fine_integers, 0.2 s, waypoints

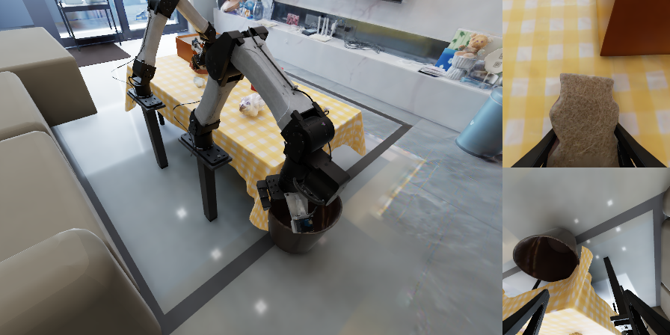R -4 -597 62, 7 14 -99, -87 49 0, 94. L 381 361 25, 2 63 -78, 100 -6 -2, 63. Camera -350 -814 553, 52 51 -68, 74 -68 5
-388,-59718,6210,-15229,25914,1188,9421,38080,36111,2492,-18927,-17688,-6455,6286

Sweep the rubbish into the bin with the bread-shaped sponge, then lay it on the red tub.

-387,-59702,6196,-15229,25911,1194,9457,37893,35002,5105,-19019,-17638,-6479,4692
